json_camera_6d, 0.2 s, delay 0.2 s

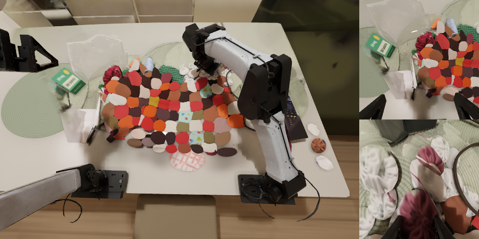R 152 -243 634, 42 -4 90, 74 60 -32, 42. L -342 -135 307, 2 -17 98, 100 4 -1, 94. Camera 557, -1 -34 -94
{"right": {"position": [0.152, -0.243, 0.634], "rotation": [0.526, -0.801, -0.284, 0.737, 0.597, -0.318], "gripper": 0.042}, "left": {"position": [-0.342, -0.135, 0.307], "rotation": [0.041, -0.984, -0.174, 0.999, 0.044, -0.013], "gripper": 0.094}}

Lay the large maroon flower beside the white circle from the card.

{"right": {"position": [0.148, -0.273, 0.605], "rotation": [0.534, -0.758, -0.374, 0.733, 0.636, -0.242], "gripper": 0.037}, "left": {"position": [-0.342, -0.135, 0.306], "rotation": [0.041, -0.984, -0.174, 0.999, 0.044, -0.013], "gripper": 0.095}}
